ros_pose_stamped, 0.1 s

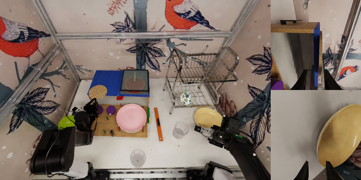R 208 -390 67, 43 -19 -88, 81 -36 47, 28. L 395 320 157, 99 -6 -8, 8 -1 100, 30. Camera -48 61 797, 64 0 -77, -1 -100 -1
right_pose: {position: {x: 0.2082, y: -0.3898, z: 0.0669}, orientation: {x: 0.814, y: 0.528, z: 0.133, w: 0.202}}
right_gripper: {position: 0.0275}
left_pose: {position: {x: 0.3951, y: 0.3195, z: 0.1572}, orientation: {x: 0.536, y: 0.503, z: 0.466, w: 0.493}}
left_gripper: {position: 0.0298}

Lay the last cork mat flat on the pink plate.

right_gripper: {position: 0.0284}
left_pose: {position: {x: 0.4094, y: 0.3187, z: 0.1632}, orientation: {x: 0.531, y: 0.499, z: 0.473, w: 0.495}}
left_gripper: {position: 0.0297}
